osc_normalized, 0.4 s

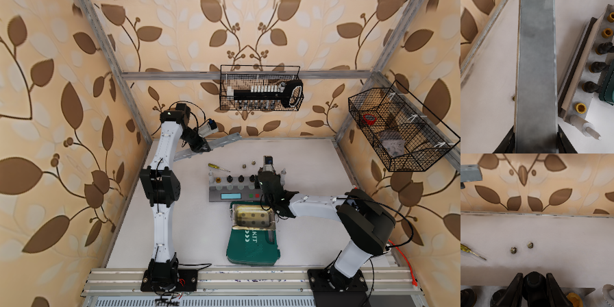R 393 -68 167, 95 2 -30, 3 -100 2, 26. L 482 186 223, 22 -52 -82, -91 -42 3, 38. Camera -144 71 879, 67 1 -75, 0 -100 -1

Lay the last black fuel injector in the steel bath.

[0.000, -0.003, 0.001, 0.000, 0.000, 0.000, 1.00, 0.000, 0.000, 0.000, 0.000, 0.000, 0.000, 1.00]
